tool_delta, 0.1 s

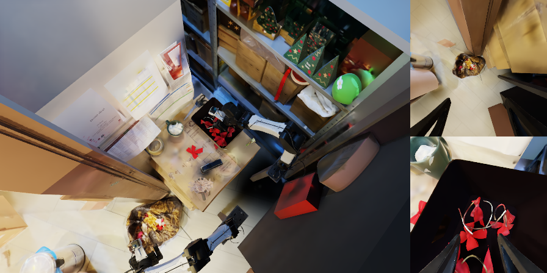R 63 1252 445, -61 77 18, 42 12 90, 62. L -286 1223 -233, -18 89 41, 90 -1 43, 95. Camera 1351, 0 96 27, 100 0 0

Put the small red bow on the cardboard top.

R500494504503501500498 L501499507498506505500
